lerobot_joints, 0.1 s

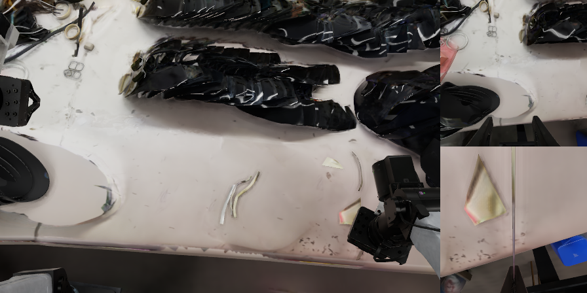R joints 9 75 43 -60 -1 30, 177 -271 56, -5 2 -100, -37 -93 0, 2. L joints 12 78 98 -83 6 12, 281 342 307, 46 -1 -89, -2 -100 0, 45. Camera 10 -5 858, 39 5 -92, 12 -99 0
{"right_j1.pos": 8.7, "right_j2.pos": 75.0, "right_j3.pos": 42.5, "right_j4.pos": -60.3, "right_j5.pos": -1.1, "right_j6.pos": 29.8, "right_grip.pos": 2, "left_j1.pos": 12.1, "left_j2.pos": 77.6, "left_j3.pos": 97.6, "left_j4.pos": -83.0, "left_j5.pos": 6.0, "left_j6.pos": 11.6, "left_grip.pos": 48}

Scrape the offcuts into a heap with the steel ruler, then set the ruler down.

{"right_j1.pos": 3.8, "right_j2.pos": 74.7, "right_j3.pos": 38.5, "right_j4.pos": -55.9, "right_j5.pos": -0.4, "right_j6.pos": 18.5, "right_grip.pos": 0, "left_j1.pos": 12.1, "left_j2.pos": 77.6, "left_j3.pos": 97.6, "left_j4.pos": -83.0, "left_j5.pos": 6.0, "left_j6.pos": 11.6, "left_grip.pos": 48}
